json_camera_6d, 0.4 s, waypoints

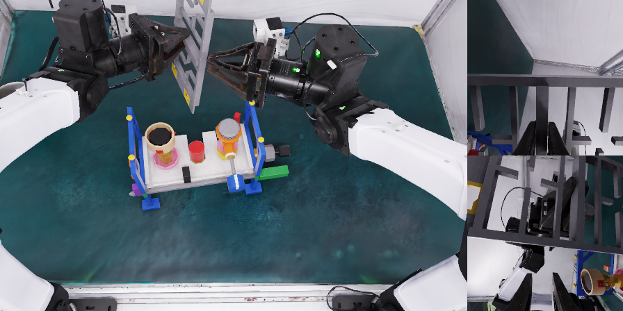R -29 -147 558, -97 -24 10, -2 44 90, 22. L -95 -219 639, 76 -43 49, 19 -57 -80, 10. Camera 724, 5 -44 -90
{"right": {"position": [-0.029, -0.147, 0.558], "rotation": [0.259, -0.863, 0.434, -0.018, 0.445, 0.895], "gripper": 0.022}, "left": {"position": [-0.095, -0.219, 0.639], "rotation": [-0.619, -0.702, 0.352, 0.195, -0.571, -0.797], "gripper": 0.010}}

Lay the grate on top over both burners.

{"right": {"position": [-0.032, -0.157, 0.550], "rotation": [0.277, -0.856, 0.436, -0.054, 0.439, 0.897], "gripper": 0.021}, "left": {"position": [-0.096, -0.210, 0.585], "rotation": [-0.527, -0.770, 0.360, 0.074, -0.463, -0.883], "gripper": 0.000}}
